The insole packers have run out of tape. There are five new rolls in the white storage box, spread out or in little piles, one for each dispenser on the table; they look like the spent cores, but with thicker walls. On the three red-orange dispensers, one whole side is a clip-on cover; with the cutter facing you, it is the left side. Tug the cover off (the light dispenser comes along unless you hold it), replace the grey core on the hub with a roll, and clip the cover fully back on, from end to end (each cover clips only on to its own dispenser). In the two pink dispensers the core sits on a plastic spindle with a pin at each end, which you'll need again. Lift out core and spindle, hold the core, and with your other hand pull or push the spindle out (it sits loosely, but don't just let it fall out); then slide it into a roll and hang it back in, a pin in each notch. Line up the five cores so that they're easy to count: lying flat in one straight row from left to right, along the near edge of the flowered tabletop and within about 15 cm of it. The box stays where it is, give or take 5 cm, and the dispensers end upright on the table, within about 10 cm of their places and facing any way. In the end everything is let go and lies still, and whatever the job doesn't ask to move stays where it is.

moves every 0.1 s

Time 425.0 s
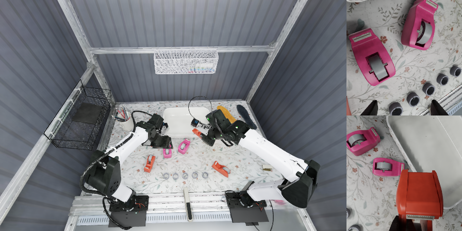C551 R536669352465584541556483581009 L489693345543590504587459472059

R523511501479524503492
R522513501479524503492
R521515501479524503492
R521516501479524502492
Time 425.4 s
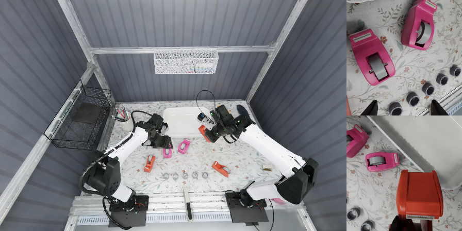C551 R543671355470589535574498567009 L489692345544590504587459472059

R520517501480524502492
R519518500480524502492
R518520499481524502492
R517521499481525502492
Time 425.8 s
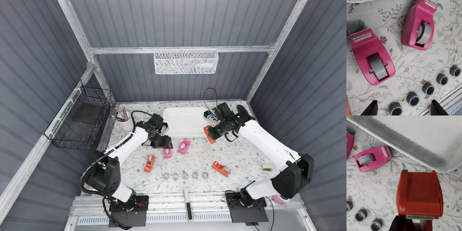C551 R549675357475593528588510547009 L489692345544590504587459472059

R516522499481525502492
R515524499481526502492
R514525498481526501492
R513525497481526501492
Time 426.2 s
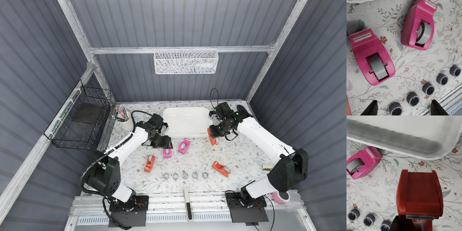C551 R554681358478595522596517522009 L489692345544590504587459472059

R512527496481526501492
R512528495481526501492
R511529494481526500492
R510531493481527500492
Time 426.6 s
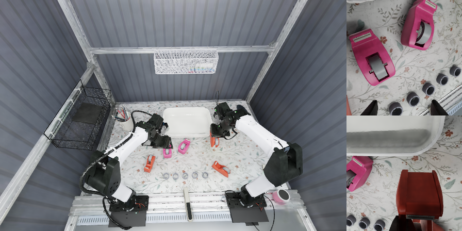C551 R557687360479597515598522496009 L489692345544590504587459472059

R509534492480527499492
R509535491480527499492
R508535491480527498492
R508535490481527498492
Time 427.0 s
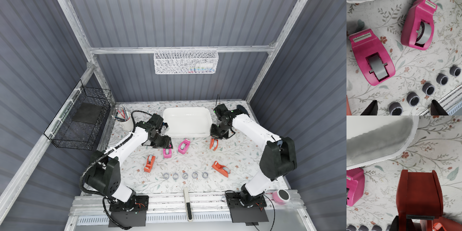C551 R558694360481598508593520469009 L489692345544590504587459472059

R507534490481528498492
R507534489481528498492
R506535489480528497492
R506537488480528497492
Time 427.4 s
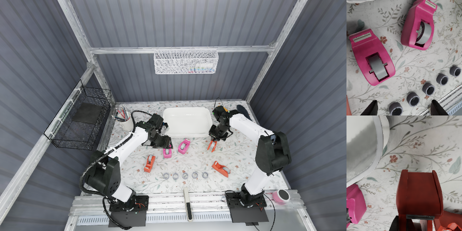C551 R559701360481598501581516444009 L489692345544590504587459472059

R506536488483521497492
R506533487487515497492
R506525487489509497492
R505522487491505497492
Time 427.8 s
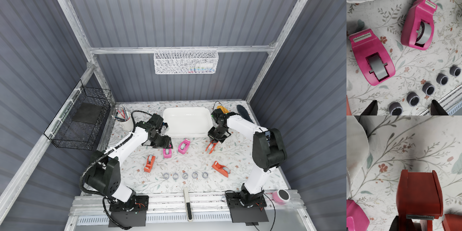C551 R559708360481598498573512432009 L489692345544590504587459472059

R504521488492503498492
R505523486491502497492
R506523486491502497492
R506520486491502497492
